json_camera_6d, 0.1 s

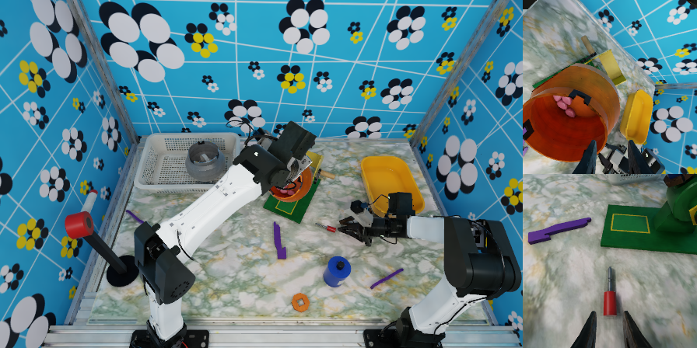R 259 167 933, -82 7 57, 35 -73 59, 26. L 83 -27 770, 27 -10 96, 70 -66 -27, 31. Camera 876, 2 -62 -78
{"right": {"position": [0.259, 0.167, 0.933], "rotation": [-0.455, -0.684, -0.569, 0.353, -0.726, 0.590], "gripper": 0.026}, "left": {"position": [0.083, -0.027, 0.770], "rotation": [-0.662, -0.742, 0.111, 0.698, -0.663, -0.270], "gripper": 0.031}}

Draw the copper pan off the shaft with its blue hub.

{"right": {"position": [0.259, 0.167, 0.933], "rotation": [-0.456, -0.683, -0.571, 0.352, -0.728, 0.588], "gripper": 0.027}, "left": {"position": [0.093, -0.019, 0.774], "rotation": [-0.642, -0.752, 0.149, 0.705, -0.656, -0.270], "gripper": 0.030}}
